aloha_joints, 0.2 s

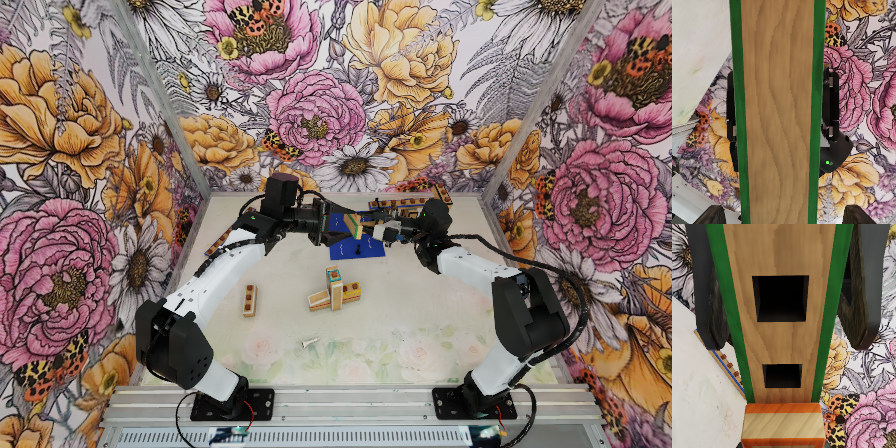R joints 20 98 61 43 -60 -50, 374 -17 283, 19 98 4, 57 -14 81, 30. L joints -24 89 83 -24 50 -98, 333 16 321, 20 -93 -32, 58 -15 80, 54. Camera -124 54 866, 64 -1 -77, -1 -100 1
[-0.420, 1.549, 1.443, -0.417, 0.868, -1.715, 0.59, 0.342, 1.715, 1.061, 0.744, -1.043, -0.866, 0.33]

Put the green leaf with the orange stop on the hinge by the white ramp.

[-0.438, 1.568, 1.420, -0.368, 0.818, -1.748, 0.60, 0.342, 1.710, 1.070, 0.740, -1.043, -0.870, 0.00]
